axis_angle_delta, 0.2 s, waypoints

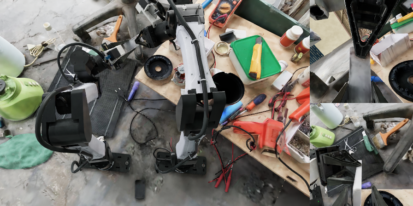R 394 13 263, 21 73 -65, 73 -56 -39, 33. L 393 58 224, 58 -82 5, -68 -51 -52, 32. Camera -43 -43 842, 33 0 -94, 3 -100 1

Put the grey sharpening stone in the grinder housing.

right position: -0.2 -0.2 0.5; rotation: -0.73 -0.20 -0.66 1.4; gripper: 3.4
left rotation: -0.15 0.99 0.02 0.2; gripper: 2.1
